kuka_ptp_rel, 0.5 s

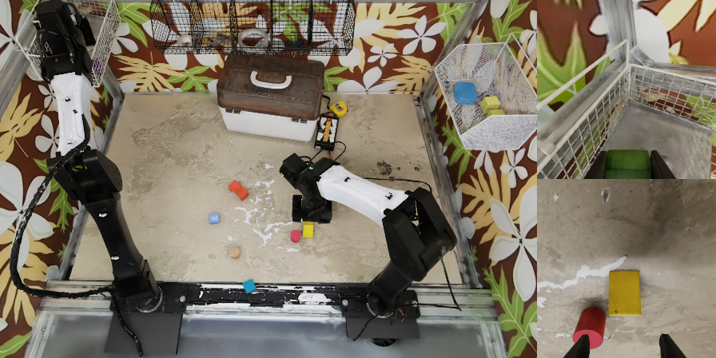R joints 40 94 63 -59 1 43, 210 -125 67, -2 -2 -100, -5 -100 2, 52. L joints 16 130 145 -24 -13 6, 616 516 398, 86 48 -18, 45 -88 -16, 28. Camera -134 -34 925, 48 3 -87, 2 -100 -2

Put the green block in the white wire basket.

R: GRIP(52.7)
L: PTP_REL {A1 0.33, A2 1.32, A3 1.37, A4 -3.20, A5 0.22, A6 -0.05}
L: GRIP(0.0)
